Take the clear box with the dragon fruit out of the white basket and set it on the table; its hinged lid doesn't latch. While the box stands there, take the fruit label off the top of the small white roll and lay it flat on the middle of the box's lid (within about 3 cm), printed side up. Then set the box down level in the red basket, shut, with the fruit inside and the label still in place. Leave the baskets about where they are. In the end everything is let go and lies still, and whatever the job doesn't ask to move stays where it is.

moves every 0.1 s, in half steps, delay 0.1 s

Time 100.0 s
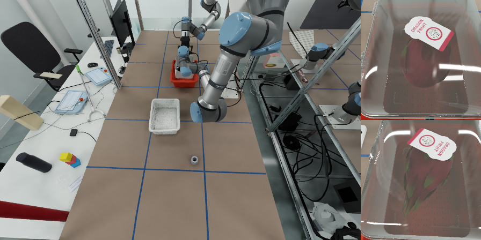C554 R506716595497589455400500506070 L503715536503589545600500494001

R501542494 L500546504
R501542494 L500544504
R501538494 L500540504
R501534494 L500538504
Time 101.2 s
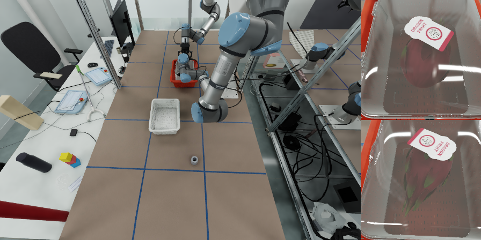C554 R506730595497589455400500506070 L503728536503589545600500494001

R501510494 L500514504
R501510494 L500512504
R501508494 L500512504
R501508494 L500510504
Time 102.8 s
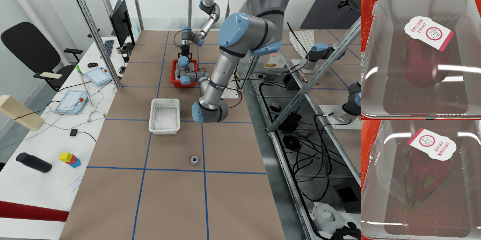C554 R506735595497589455400500506070 L503734536503589545600500494001

R501500494 L498504504
R501498494 L498502504
R501498494 L498500504
R501496494 L500498504
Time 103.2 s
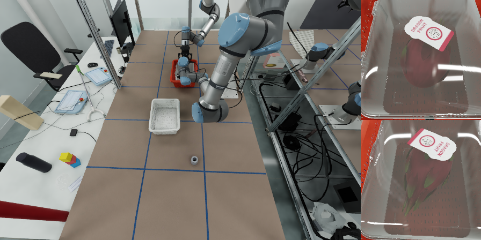C554 R506735595497589455400500506070 L503734535503589545600500494001

R502496496 L500498504
R502496496 L500498506
R502496496 L500498506
R502496496 L500498504
R502498496 L498500504
R502502496 L498502504
R502502500 L498502500
R500502504 L500502496
R500500506 L499502492
R501498510 L499502488
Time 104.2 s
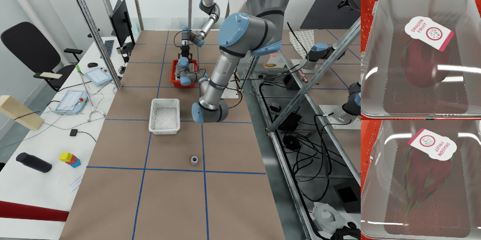C554 R506736595497589455400500506070 L503735535503589545600500494001

R501492514 L499494486
R499488518 L499488484
R500476524 L496476480
R500462526 L494464476
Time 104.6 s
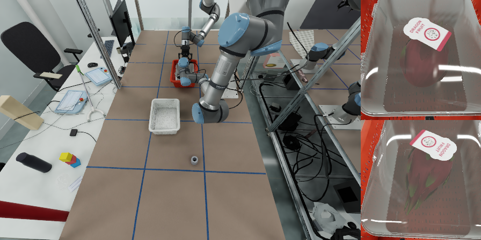C554 R506735596497589454400500505070 L504734534503589545600500494001

R501442540 L493442462
R502422554 L494424448
R502398576502502500510 L492398426500500500540
R504378594502502500510 L490380408500500500540
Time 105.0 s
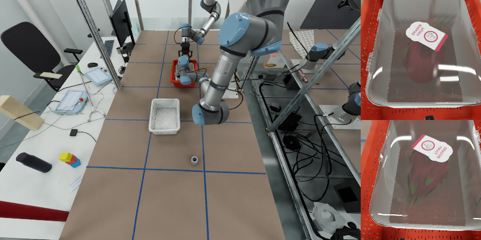C554 R506729599497589454400500505070 L503728531503589545600500494001

R505382590502502500510 L493384412500500500540
R505392580500500500510 L493394420500500500540
R505424556 L495426444500500500540
R503450536 L495452464500500500540
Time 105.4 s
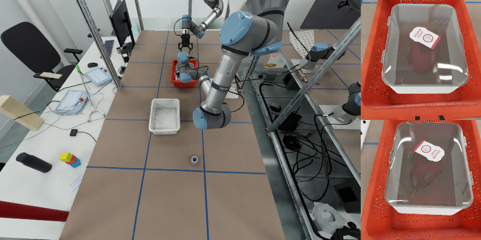C554 R507715609497589455400500506079 L502714521503589546600500494033

R502472522 L496474478500500500540
R501486514 L497488488500500500540
R501494510 L497494492500500500534
R500496506 L498498496498500500522
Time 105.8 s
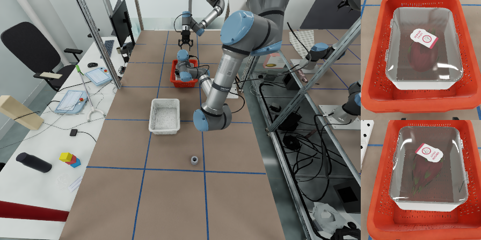C554 R507711612497589454400500505079 L502710518503589546600500494066

R500498506 L496500496498500500506
hold
hold
hold
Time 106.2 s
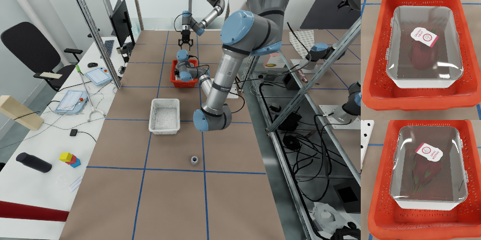C554 R507710613497589454400500505079 L502710517503589545600500494080

hold
hold
hold
hold
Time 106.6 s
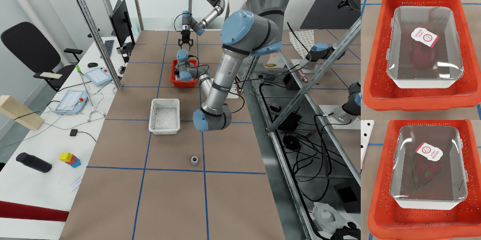C554 R507710613497589454400500505079 L502709517503589545600500494080

hold
hold
hold
hold
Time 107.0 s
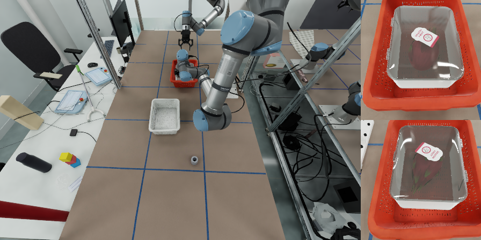C554 R507710613497589454400500505079 L502710517503589545600500494080

hold
hold
hold
hold
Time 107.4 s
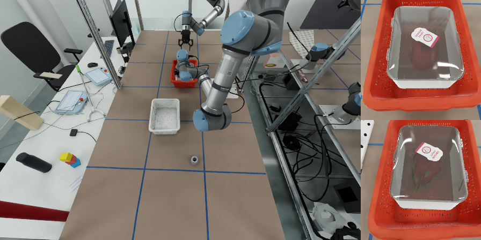C554 R507711613497589454400500505079 L502710517503589545600500494080

done
